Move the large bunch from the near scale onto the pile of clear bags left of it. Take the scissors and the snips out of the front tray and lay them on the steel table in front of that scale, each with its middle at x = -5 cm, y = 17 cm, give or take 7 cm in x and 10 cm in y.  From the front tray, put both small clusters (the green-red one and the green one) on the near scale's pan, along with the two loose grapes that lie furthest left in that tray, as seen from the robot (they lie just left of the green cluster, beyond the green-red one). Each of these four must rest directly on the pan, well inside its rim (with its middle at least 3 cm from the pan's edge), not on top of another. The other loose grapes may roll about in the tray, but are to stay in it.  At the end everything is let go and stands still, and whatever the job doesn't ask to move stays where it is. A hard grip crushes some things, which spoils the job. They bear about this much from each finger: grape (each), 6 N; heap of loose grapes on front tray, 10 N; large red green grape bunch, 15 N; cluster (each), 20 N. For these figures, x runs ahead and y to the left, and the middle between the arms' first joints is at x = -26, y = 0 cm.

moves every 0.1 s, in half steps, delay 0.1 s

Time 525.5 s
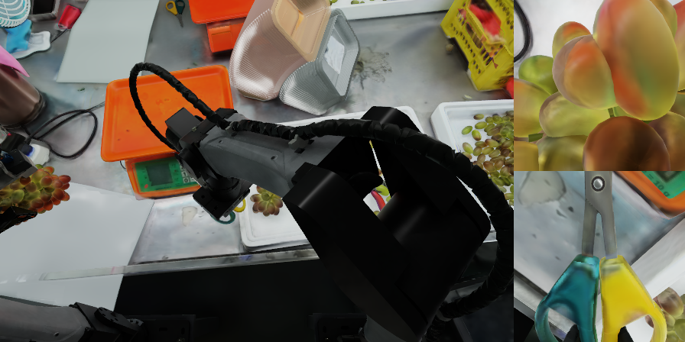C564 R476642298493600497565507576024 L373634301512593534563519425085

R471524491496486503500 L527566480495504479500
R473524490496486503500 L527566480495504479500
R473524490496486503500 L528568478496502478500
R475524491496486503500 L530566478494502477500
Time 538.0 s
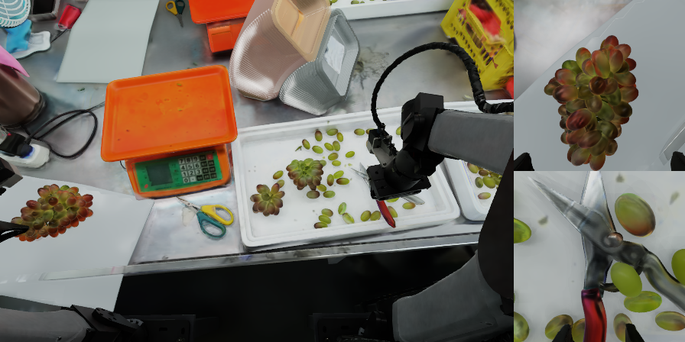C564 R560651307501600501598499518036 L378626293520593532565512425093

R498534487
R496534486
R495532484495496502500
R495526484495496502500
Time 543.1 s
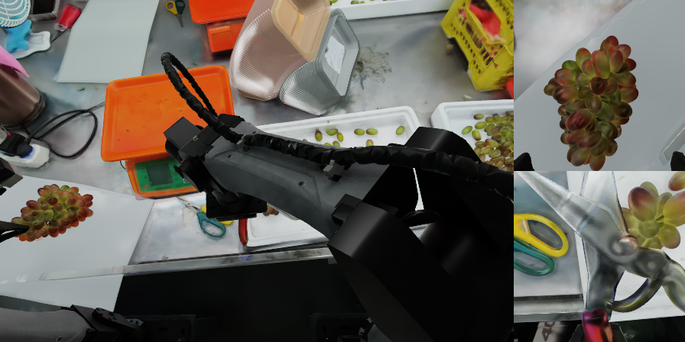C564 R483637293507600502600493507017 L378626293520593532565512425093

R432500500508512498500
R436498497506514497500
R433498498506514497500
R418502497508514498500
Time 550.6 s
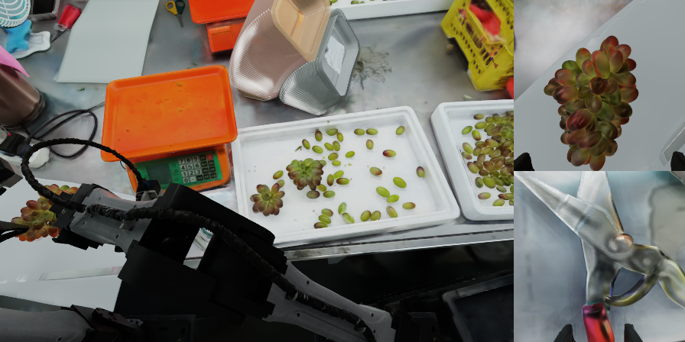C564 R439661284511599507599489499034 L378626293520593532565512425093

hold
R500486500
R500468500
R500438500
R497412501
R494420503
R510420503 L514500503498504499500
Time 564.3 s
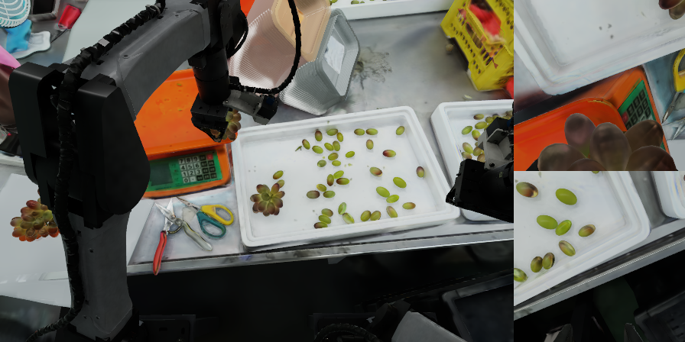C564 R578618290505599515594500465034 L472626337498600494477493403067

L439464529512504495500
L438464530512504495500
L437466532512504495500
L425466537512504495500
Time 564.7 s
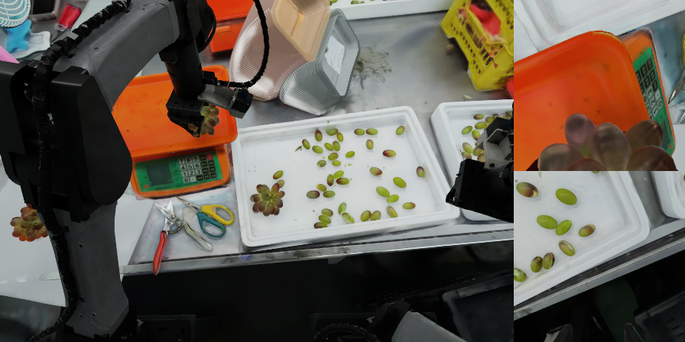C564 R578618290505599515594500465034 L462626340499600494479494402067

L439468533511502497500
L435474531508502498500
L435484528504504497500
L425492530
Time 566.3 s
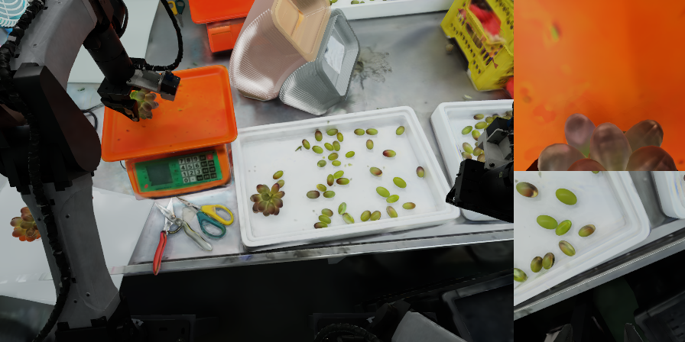C564 R578618290505599515594500465034 L427629353501600496484496401067

L489510512505504498500
L489516508
L488522505
L488524505
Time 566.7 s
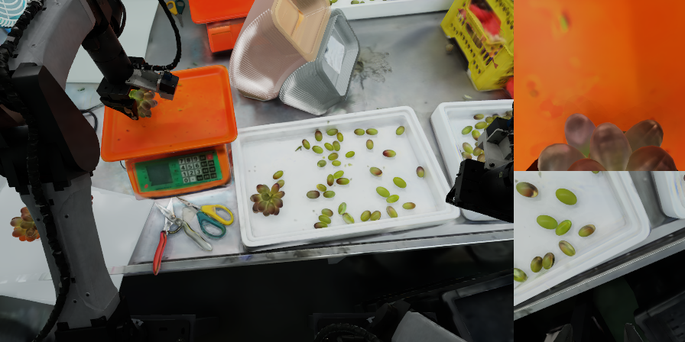C564 R578618290505599515594500465034 L426630355500600498484498401067

L490516506
L492510507
L493504505
L494504503
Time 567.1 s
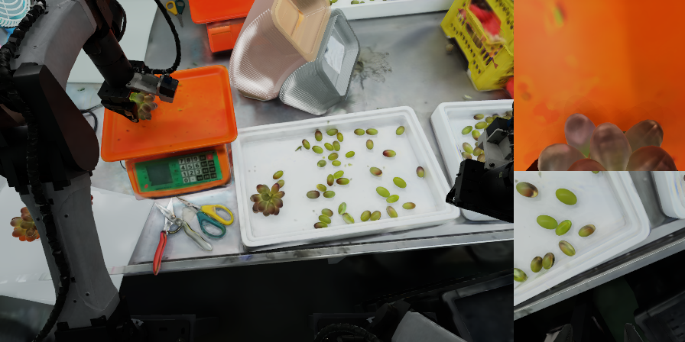C564 R578618290505599515594500465034 L425632355500600498483498401067

L495504502
L496504503
L496502503
hold
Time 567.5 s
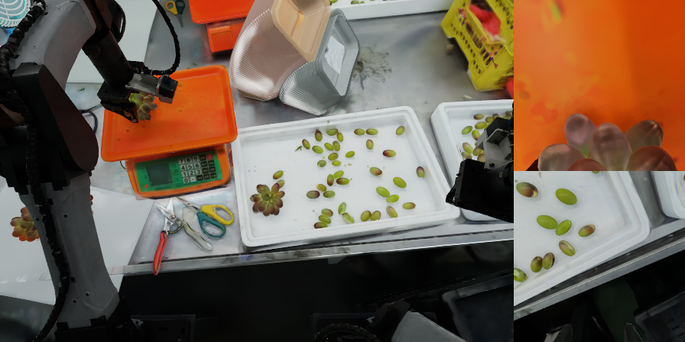C564 R578618290505599515594500465034 L425633355500600498483498402067

hold
hold
hold
hold
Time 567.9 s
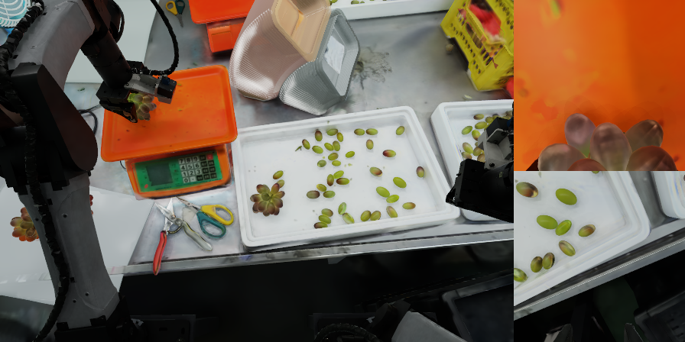C564 R578618290505599515594500465034 L424633355501600498482498402067

hold
hold
L500500500502498501526
L500500500502498501526
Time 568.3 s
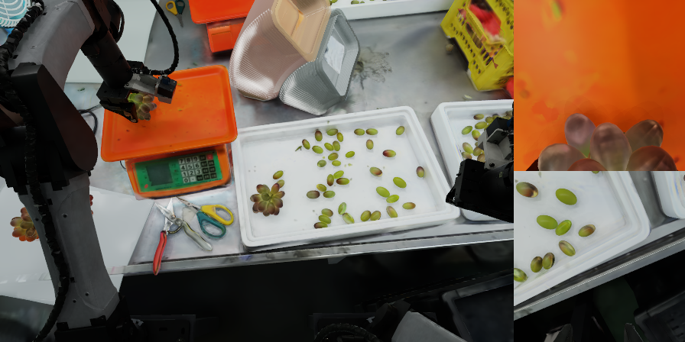C564 R578618290505599515594500465034 L425633355501600499482499402077

L500500500500498500515
hold
L501496498
L501496498
hold
L501496498
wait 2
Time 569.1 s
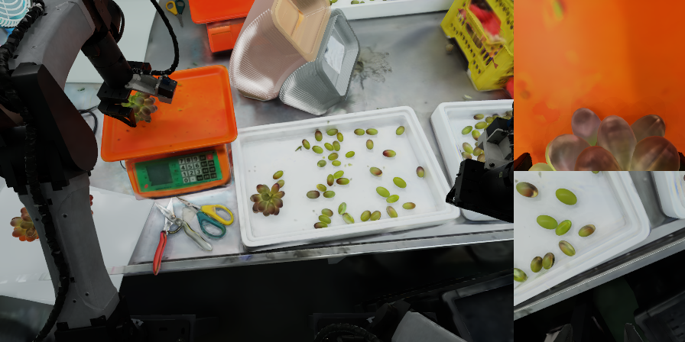C564 R578618290505599515594500465034 L425633355501600499482499402092

hold
hold
hold
hold
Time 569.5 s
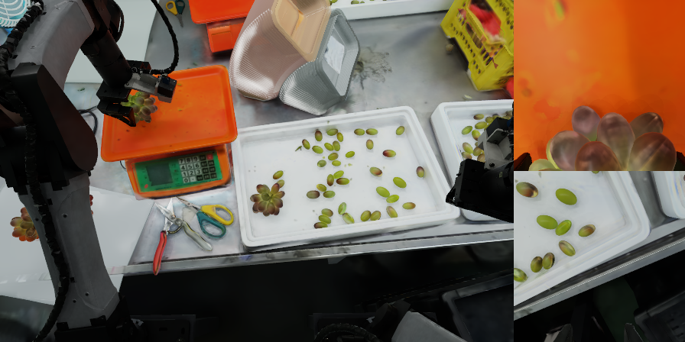C564 R578618290505599515594500465034 L425632355501600499483499401092

L500482500504502502500
L500464500506500501500
L501432498511500501500
L501400498517500502500
L504370497520500504500
L508354493523498503500
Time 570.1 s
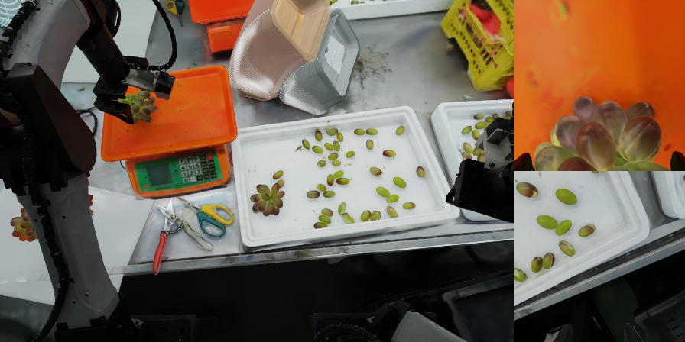C564 R578618290505599515594500465034 L425625355501600502483502401092

L534390475517490502500
L557438453508480502500
L574476442500476500500
L583496456502474501500
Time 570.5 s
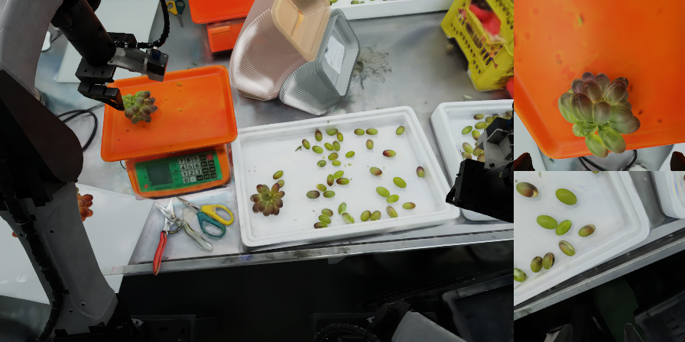C564 R578618290505599515594500465034 L431612349501600505490505401092

L576502468506470501500
L569504469508466502500
L546496482512472504500
L548494483512472504500
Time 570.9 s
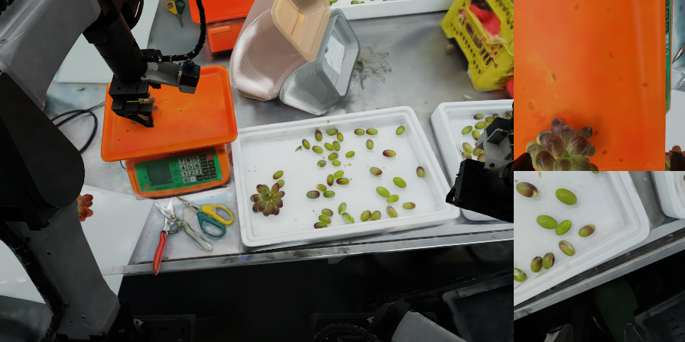C564 R578618290505599515594500465034 L442615342501600502500502400092

L553496478512470504500
L564502466507468504500
L552498476510474503500
L553498478510472503500
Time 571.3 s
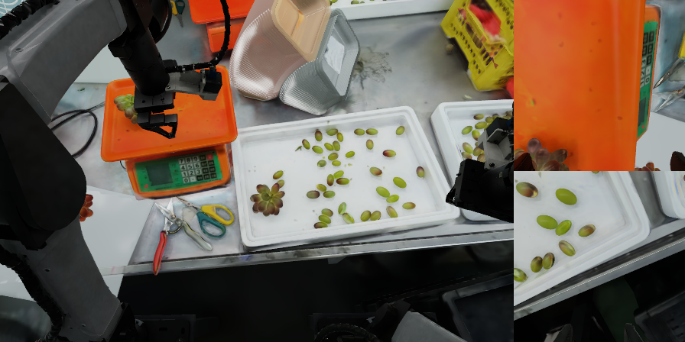C564 R578618290505599515594500465034 L454617335499600501514501401092

L554500475510470503500
L564504466508468502500
L552500476508476502500
L553500474509474500500
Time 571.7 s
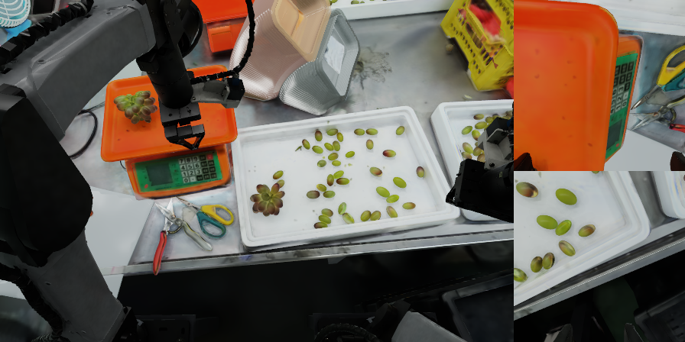C564 R578618290505599515594500465034 L463619329498600499525500403092

L555502473509470500500
L563506464507466499500
L553502474509474500500
L554508475509474500500
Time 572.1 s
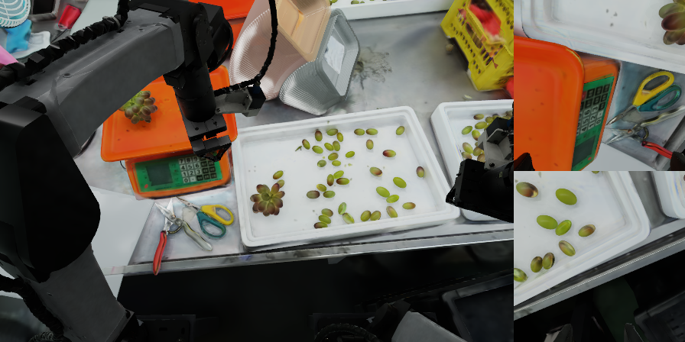C564 R578618290505599515594500465034 L473622324498600498537499407092

L554516475510472499500
L563524468508470498500
L549516476508476498500
L549522481508476498500
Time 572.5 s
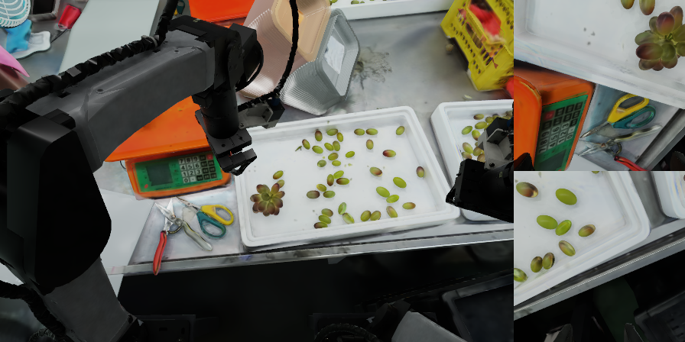C564 R578618290505599515594500465034 L481626317497600497547499412092

L550534484509476496500
L554550475506474497500
L547542480506480497500
L543544487506482497500
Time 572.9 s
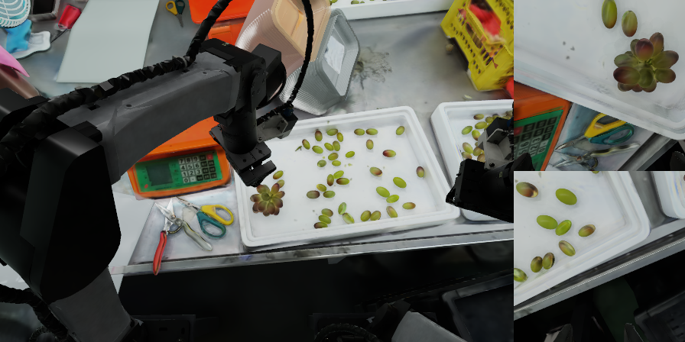C564 R578618290505599515594500465034 L488631313498600497556499417092

L535548494505484498500
L530554491504486500500
L526552489502488501500
L523544492503492499500
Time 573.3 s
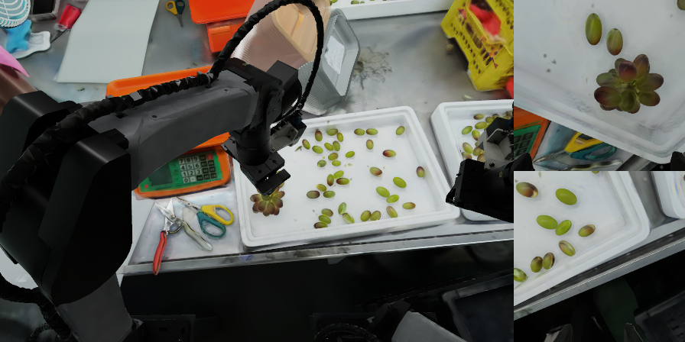C564 R578618290505599515594500465034 L492636311498600498562499421092

L518536496503492499500
L515532497504494500500
L515532494
L513532493502496501500
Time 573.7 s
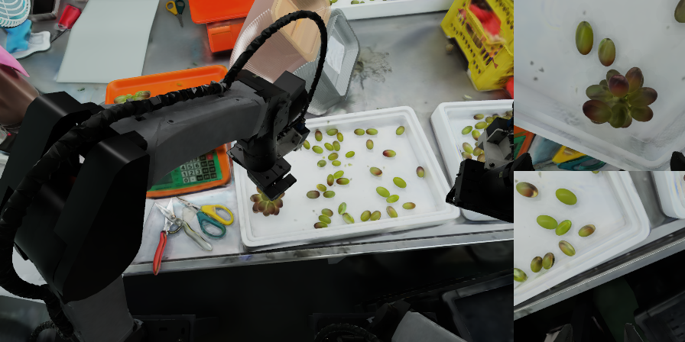C564 R578618290505599515594500465034 L495639310499600498565499424092

L511532492
L510532494
L508528493
L505522496
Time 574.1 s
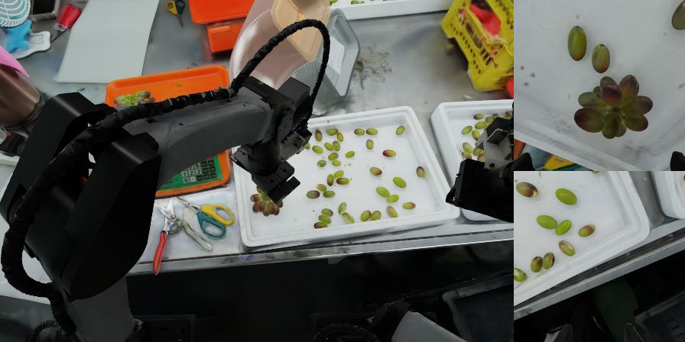C564 R578618290505599515594500465034 L496641310499600498566499425092

L502518496
L499518497
L499518497
L499518497
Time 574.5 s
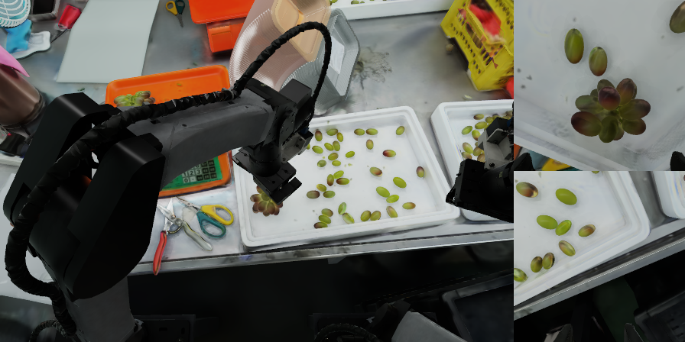C564 R578618290505599515594500465034 L497642309500600498566499425092

L499514497
L500508500
hold
hold
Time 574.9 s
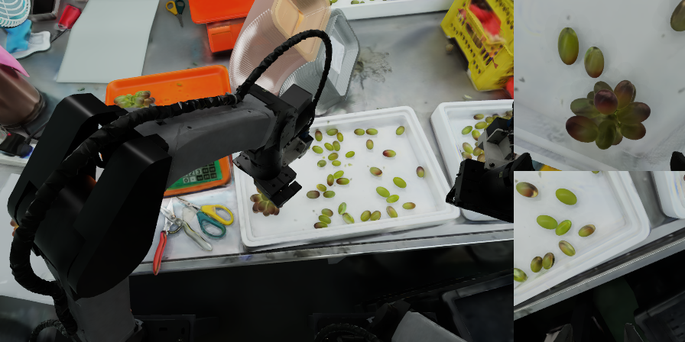C564 R578618290505599515594500465034 L497644309500600498566499425092

hold
hold
hold
hold
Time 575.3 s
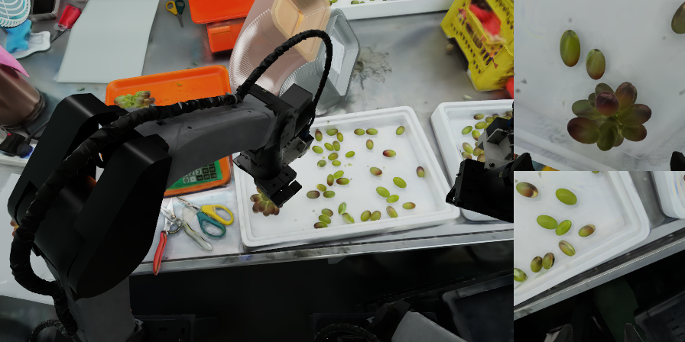C564 R578618290505599515594500465034 L497644309499600499566499425092

L502518492
L508534486
L508548486
L508548493
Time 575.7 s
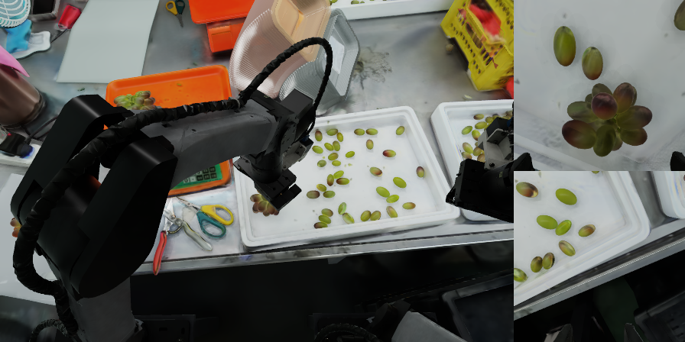C564 R578618290505599515594500465034 L497648307498600497565499424092

L507540504
L509528509
L509520509
L508518507
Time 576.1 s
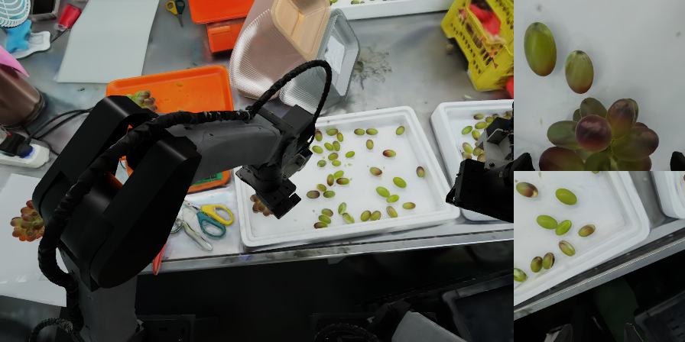C564 R578618290505599515594500465034 L497654306498600498565500424092

L504518505
L504518502
L504520502
L503518504
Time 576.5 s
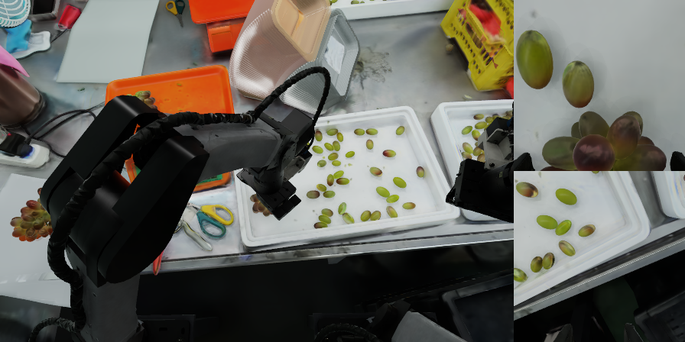C564 R578618290505599515594500465034 L497656306498600498566500425092

L504512505
L504506502
hold
hold
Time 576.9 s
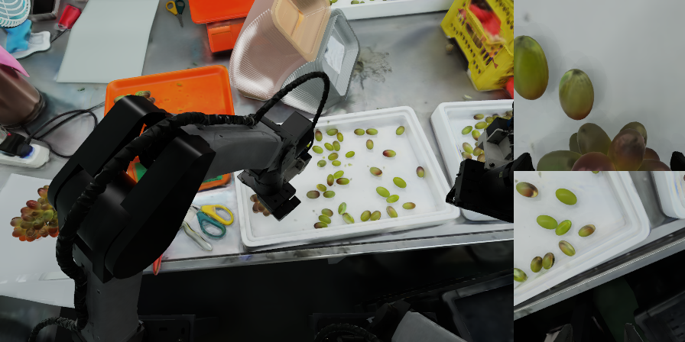C564 R578618290505599515594500465034 L498658307499600498566500425092

hold
hold
L500498500500500500464
L500498500500500500464
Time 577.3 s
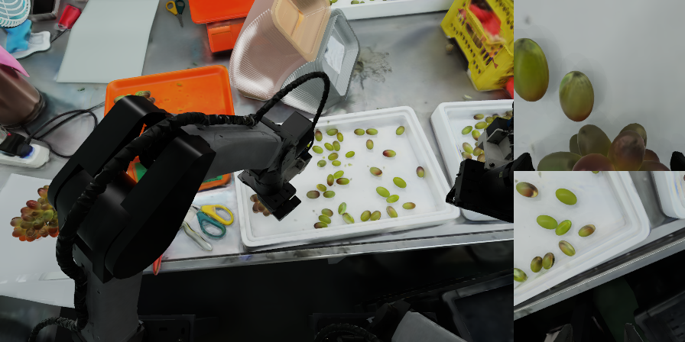C564 R578618290505599515594500465034 L498658307499600499566500425076

L500498500500500500480
hold
hold
hold
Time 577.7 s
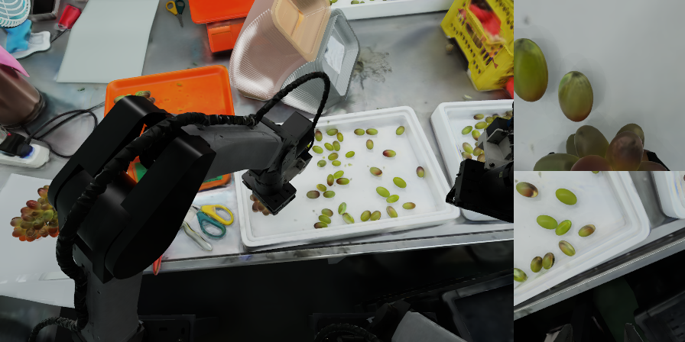C564 R578618290505599515594500465034 L498658307499600499566500425059

hold
L499480502
L499462502
L496430507
L493396512
L489356524
L487332532506502497500
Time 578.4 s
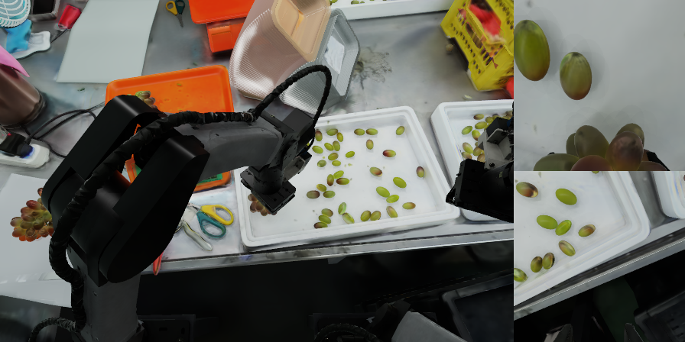C564 R578618290505599515594500465034 L497651306497600497566499424059

L466330541
L447342544
L428384545498506504500
L421420546498508504500
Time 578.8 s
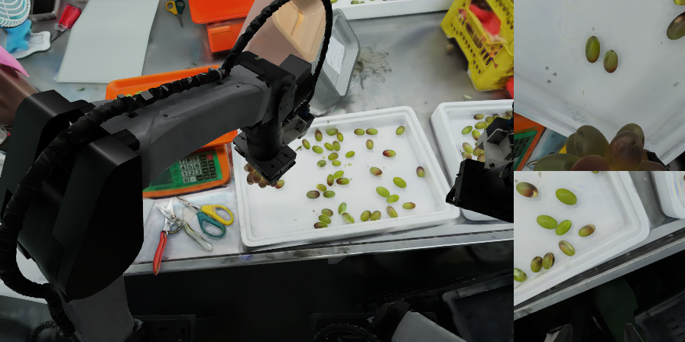C564 R578618290505599515594500465034 L494629316500600501567501426059

L419444545498510504500
L444458531499510502500
L450468541503512499500
L449482548501512498500
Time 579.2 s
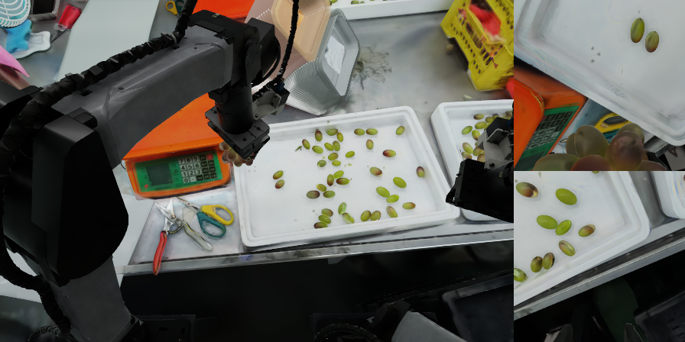C564 R578618290505599515594500465034 L484624322498600500566501425059

L440488561501512498500
L449492552501508498500
L450492550501510498500
L450490550501512498500
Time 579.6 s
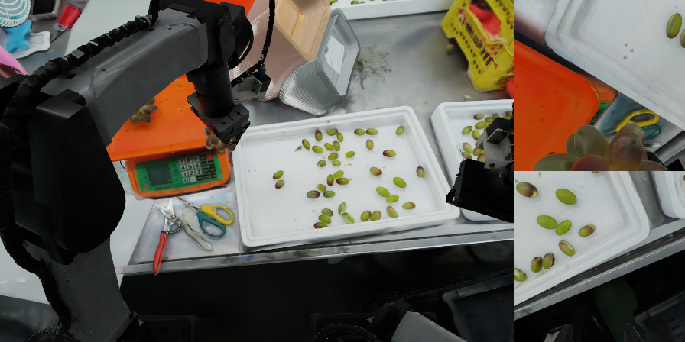C564 R578618290505599515594500465034 L475624330498600500565501424059

L443490563503512499500
L453490550503508499500
L448492549501508498500
L448490549500510500500
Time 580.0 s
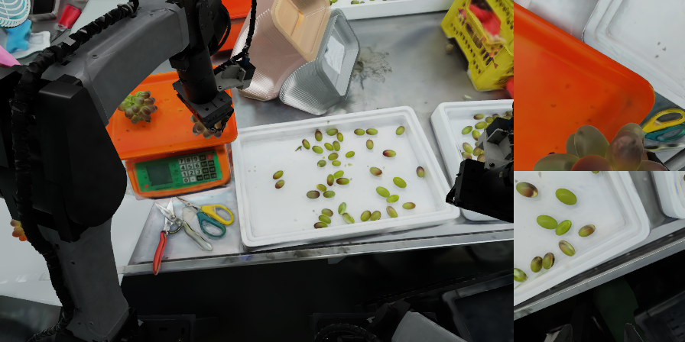C564 R578618290505599515594500465034 L468624338498600501564502423059

L441490563501510498500
L449492548501508498500
L445494543498508499500
L446494541498510499500
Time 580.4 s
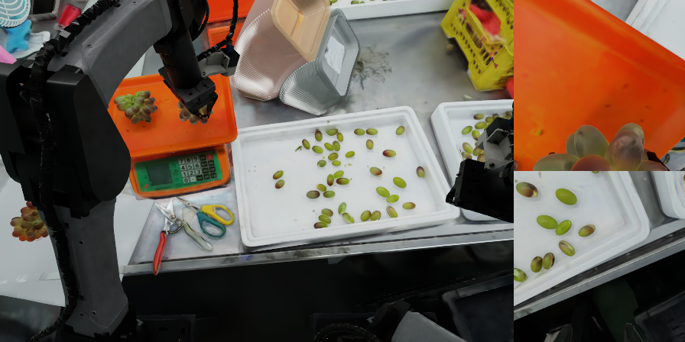C564 R578618290505599515594500465034 L459624348498600502563503422059

L444494554501510498500
L452496538501508498500
L457508525496508498500
L468516517494508499500
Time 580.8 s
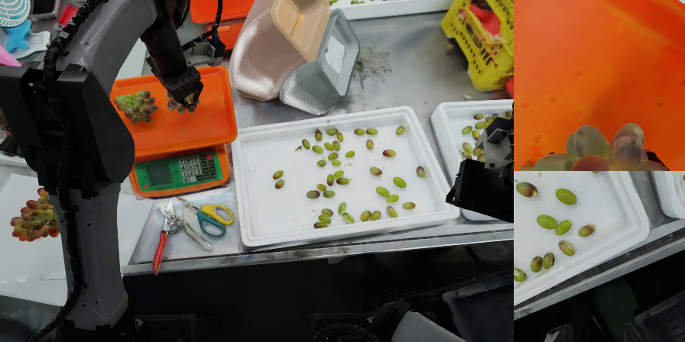C564 R578618290505599515594500465034 L452625355498600503561504421059

L475520521496508498500
L476520519496506498500
L477510513496504498500
L483504511
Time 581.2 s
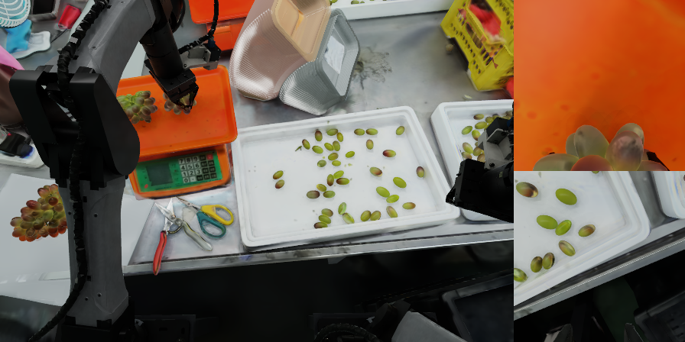C564 R578618290505599515594500465034 L449630358498600500559502420059

L485504506
L487508502496504498500
L487512502
L488516505
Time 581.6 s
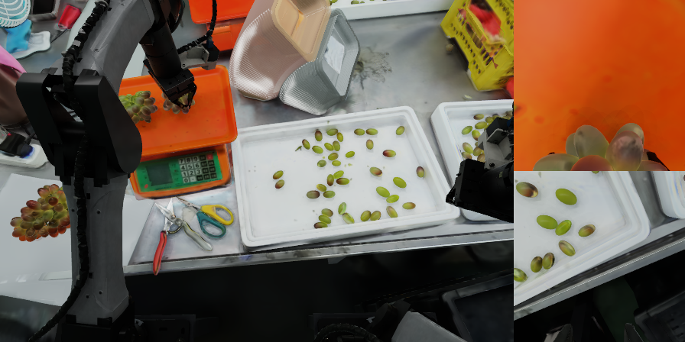C564 R578618290505599515594500465034 L448631359498600500559501419059

L487514502
L489504503
L489502503
L491498504
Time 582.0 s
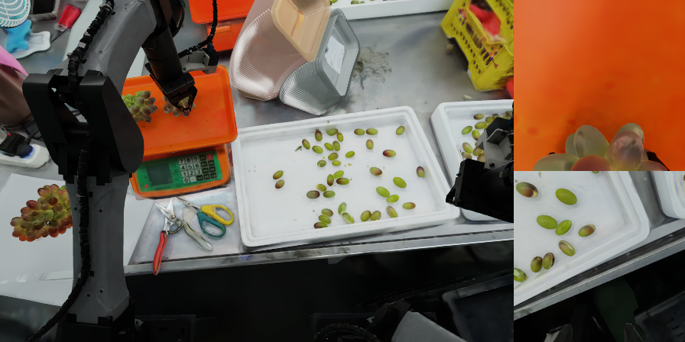C564 R578618290505599515594500465034 L448634359498600499559500419059

L491498504
L491498504
L491498504
L492498502
L496498503
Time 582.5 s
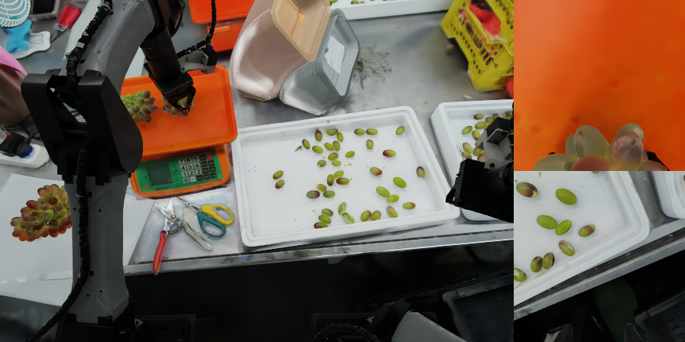C564 R578618290505599515594500465034 L446634359498600499558500419059

hold
L506498501
L505498503
L504498502
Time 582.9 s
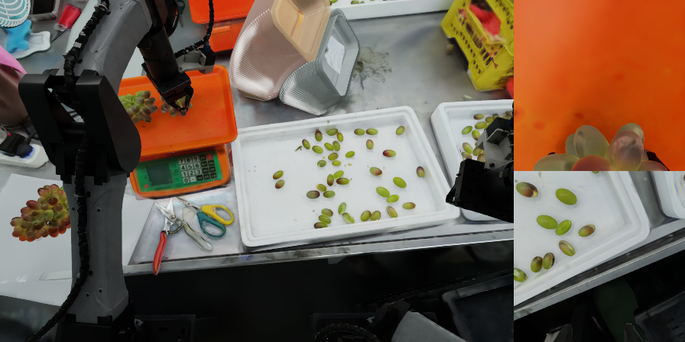C564 R578618290505599515594500465034 L446634359498600499558500419059

L504498502
hold
hold
L502498501500500500527
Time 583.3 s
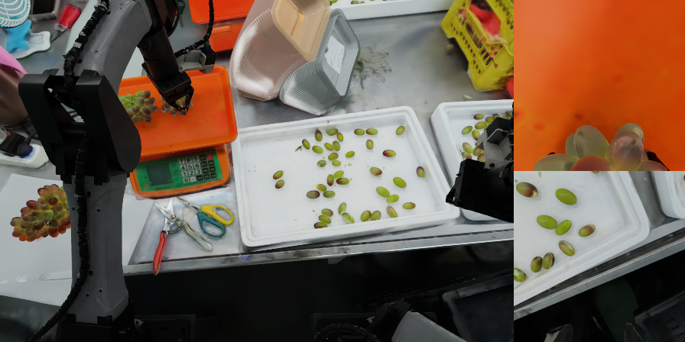C564 R578618290505599515594500465034 L446633360499600499558500419059

L502498501500500500527
L503500499500500500516
L501508494
L499508493
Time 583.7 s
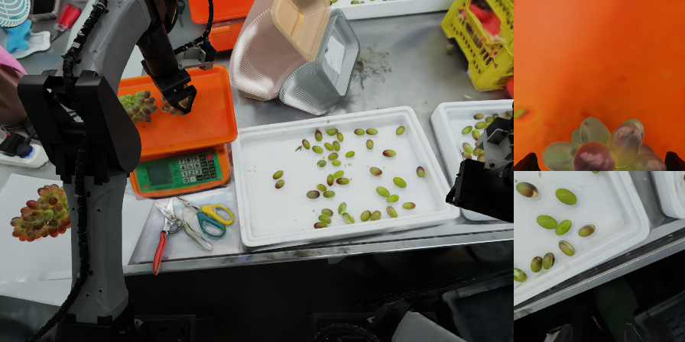C564 R578618290505599515594500465034 L447632361499600501558501419085

L499508493
L500506496
L500506496
L499504497
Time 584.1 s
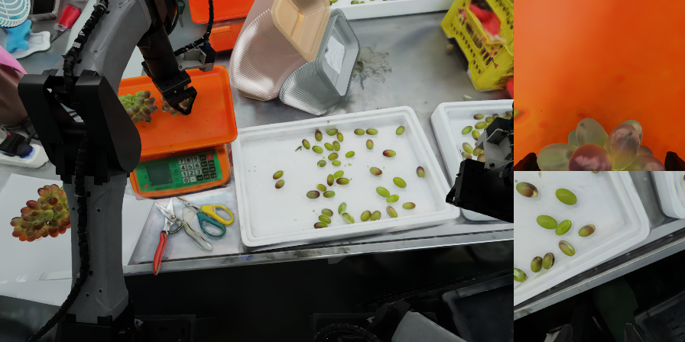C564 R578618290505599515594500465034 L446633360499600500558501419085

L499504497
hold
L501496503
L501496503
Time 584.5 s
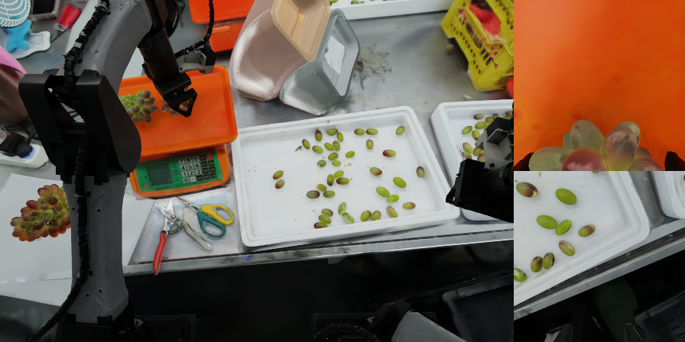C564 R578618290505599515594500465034 L446634359499600499558500419085

L501496503
L501496503
L501496503
L499496502
L499496502
L499496502
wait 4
L500480500503500499500
L500464500507500499500
L503434499512500499500
L503404499517500498500
L510378494522500498500
L517364489526500498500
L540398472519500499485
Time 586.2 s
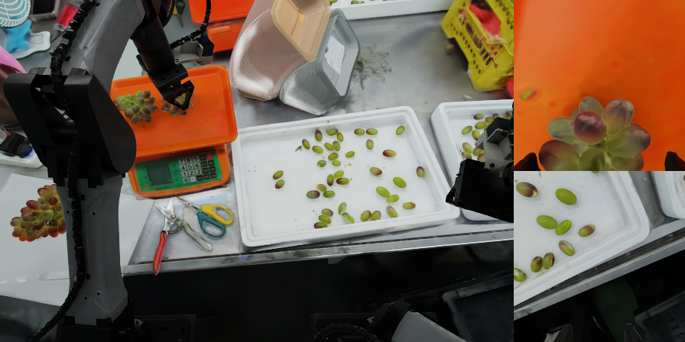C564 R578618290505599515594500465034 L446625360499600504558504419085

L561440458510498499485
L576482452500498500491
L581504460500498500486
L575508463502494501486
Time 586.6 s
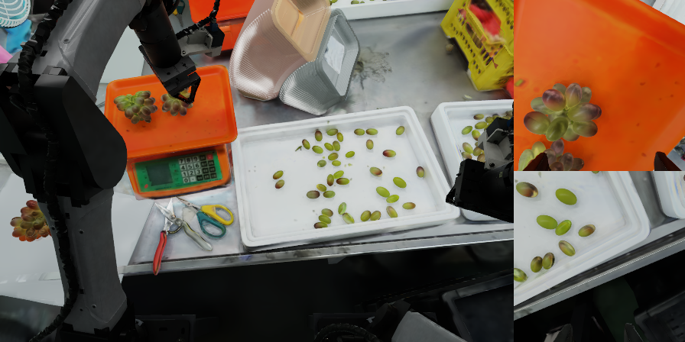C564 R578618290505599515594500465034 L458617351500600506556505417064

L570500463504494500493
L570490467507492499487
L572488468507492499487
L571492466506492501492
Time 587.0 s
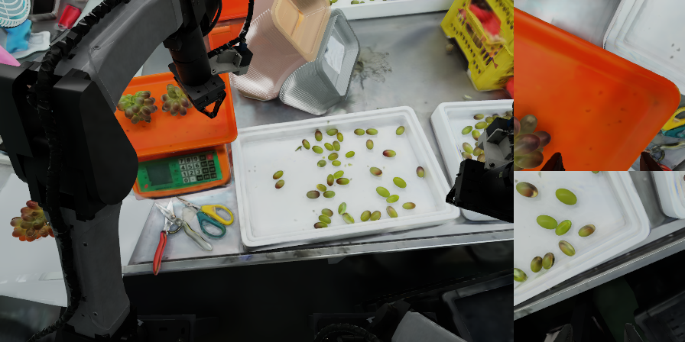C564 R578618290505599515594500465034 L470621344500600503556502417045

L570500463504492502488
L569504460504492502488
L567506464504492500493
L562514465504492500492
